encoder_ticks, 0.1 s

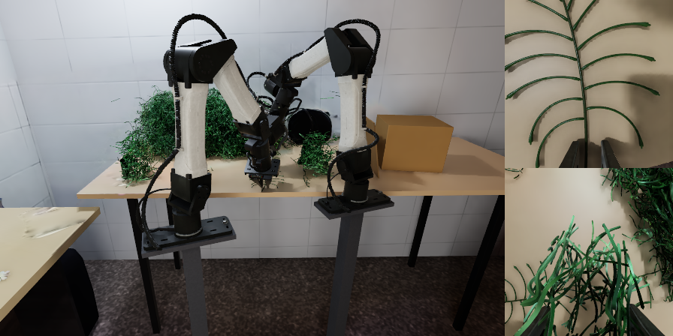R joints 13 99 74 -47 -16 -40, 363 -101 176, 24 34 -91, 82 -57 0, 61. L joints -58 96 43 -14 -9 -23, 202 -39 67, 34 -24 -91, -55 -84 2, 18. Camera -587 265 471, 88 -29 -38, -32 -95 -1
2191,3172,2892,1515,1861,1595,61,1393,3141,2536,1889,1947,1789,18

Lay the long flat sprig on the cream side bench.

2191,3172,2892,1515,1861,1595,56,1393,3151,2534,1894,1937,1787,7
